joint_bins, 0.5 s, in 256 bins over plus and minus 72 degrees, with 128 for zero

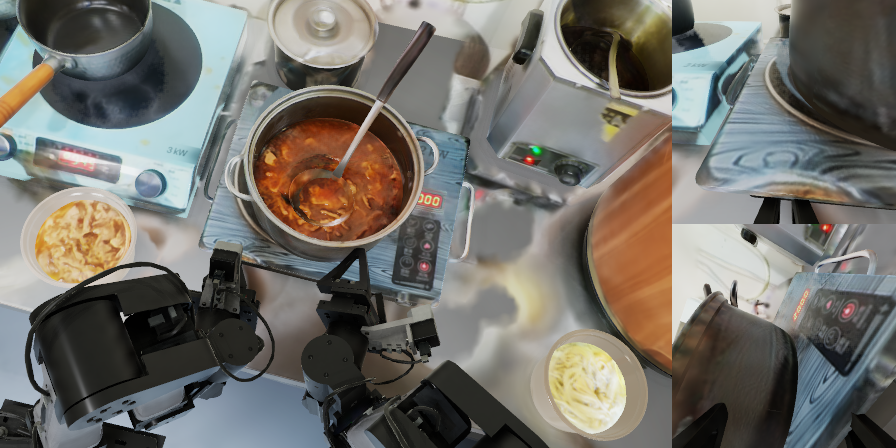R joints 51 101 13 72 57 76, 293 -82 102, 98 -11 -16, -19 -44 -88, 83. L joints -50 109 8 75 -51 -22, 283 103 50, 96 6 -28, 6 -100 1, 10. Camera 11 6 872, 41 -4 -91, 21 -97 13

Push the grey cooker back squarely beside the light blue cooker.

127 129 129 128 128 126 229 130 129 128 128 130 128 24
